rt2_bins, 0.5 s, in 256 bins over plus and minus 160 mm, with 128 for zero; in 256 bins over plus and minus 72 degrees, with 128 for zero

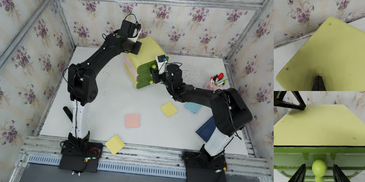R 427 -29 188, 82 50 -28, 52 -86 0, 43. L 526 87 240, 68 -27 -68, -38 -93 -1, 0. Camera -196 28 875, 56 3 -83, 9 -100 2

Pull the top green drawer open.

0 107 115 128 129 128 128 255 128 128 128 128 128 128 253
